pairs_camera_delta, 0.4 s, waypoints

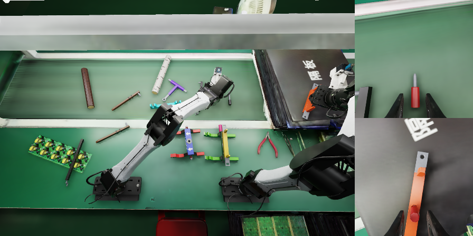R 539 -75 630, 20 -9 98, 93 34 -16, 33. L 199 -174 891, 18 -44 88, 97 20 -10, 31. Camera 773, -2 -38 -92

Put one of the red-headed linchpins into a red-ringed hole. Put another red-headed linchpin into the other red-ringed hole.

R: position x=+0 y=+0 z=+0 rotation rx=+0.1 ry=-0.1 rz=-0.4 grip=-33 | L: rotation rx=+0.5 ry=-0.2 rz=-0.5 grip=-31
